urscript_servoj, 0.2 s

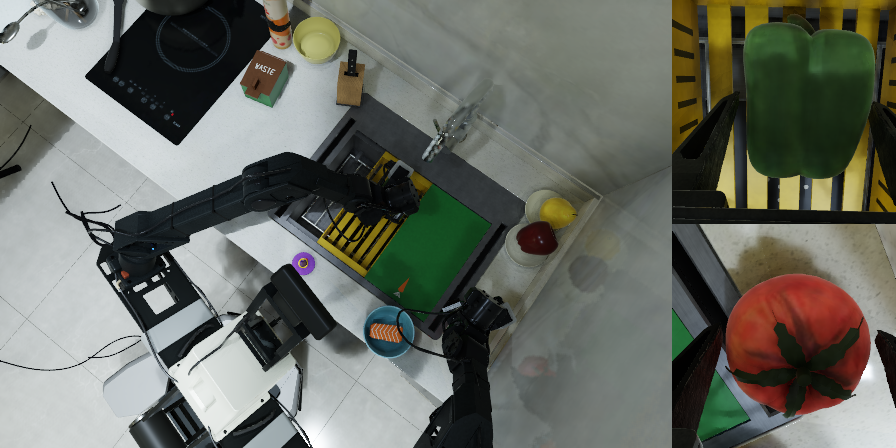R joints 20 103 -77 15 -21 29, 437 -235 249, 37 -9 -93, -27 -96 -1, 89. L joints -34 131 -111 18 36 -33, 499 101 192, 49 12 -87, 25 -97 1, 77. Camera 218 -44 1320, 12 15 -98, 78 -62 0
servoj([0.3514, 1.7981, -1.3485, 0.2600, -0.3637, 0.5021]) # right
rq_move(10) # right
servoj([-0.5929, 2.2804, -1.9444, 0.3206, 0.6254, -0.5760]) # left
rq_move(44) # left

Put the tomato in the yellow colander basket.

servoj([0.3504, 1.8038, -1.3468, 0.2528, -0.3637, 0.5007]) # right
rq_move(49) # right
rq_move(40) # left
